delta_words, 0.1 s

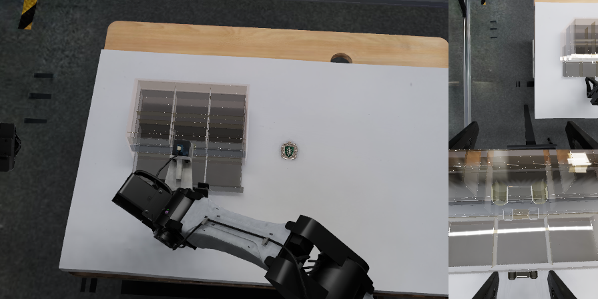R -75 1008 376, 6 78 63, 100 0 -10, 53. L -358 753 352, 4 89 45, 100 -1 -7, 95. Camera 1050, 0 91 41, 100 0 0

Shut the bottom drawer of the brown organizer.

R right 2 down 15 away 43 tipnear 2 ccw 1 open 1 L right 0
